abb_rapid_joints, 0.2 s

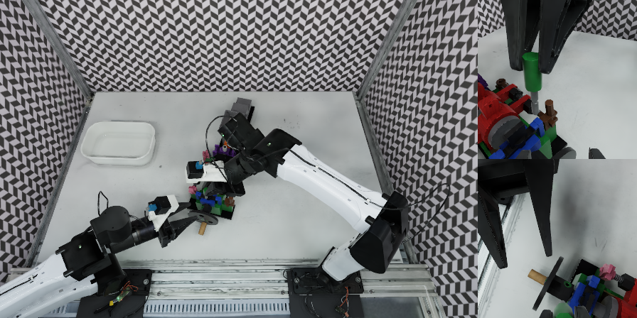R joints 47 88 85 -56 -32 -49, 184 29 236, -12 67 -73, 97 23 6, 12. L joints -55 24 17 -8 7 4, 138 80 195, 45 -86 -23, -89 -46 -3, 36. Camera -119 -39 880, 52 -1 -85, -1 -100 1
T_ROB_R: MoveAbsJ [47.3,88.2,84.8,-56.1,-32.3,-48.8], vmax, fine, tool0;
T_ROB_R: g_MoveTo 12.0;
T_ROB_L: MoveAbsJ [-54.8,23.8,17.4,-7.5,6.8,4.4], vmax, fine, tool0;
T_ROB_L: g_MoveTo 35.8;

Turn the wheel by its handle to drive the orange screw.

T_ROB_R: MoveAbsJ [49.1,87.0,84.6,-53.5,-26.1,-39.4], vmax, fine, tool0;
T_ROB_R: g_MoveTo 0.0;
T_ROB_L: MoveAbsJ [-71.8,23.7,19.7,-16.3,-20.8,-11.1], vmax, fine, tool0;
T_ROB_L: g_MoveTo 36.5;
